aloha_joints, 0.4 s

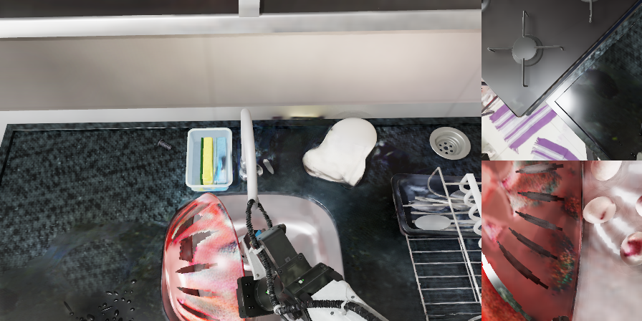R joints 34 95 52 -25 -25 28, 255 23 55, 6 54 -84, 19 -83 -52, 0. L joints 61 91 114 -83 3 16, 177 528 331, 28 41 -87, 71 -70 -10, 93. Camera 77 19 912, 49 0 -87, -2 -100 -1
[1.060, 1.589, 1.988, -1.452, 0.045, 0.281, 0.99, 0.587, 1.664, 0.915, -0.429, -0.429, 0.495, 0.00]

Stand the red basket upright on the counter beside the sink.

[1.059, 1.619, 2.018, -1.460, 0.070, 0.276, 1.00, 0.590, 1.589, 0.861, -0.319, -0.417, 0.494, 0.00]
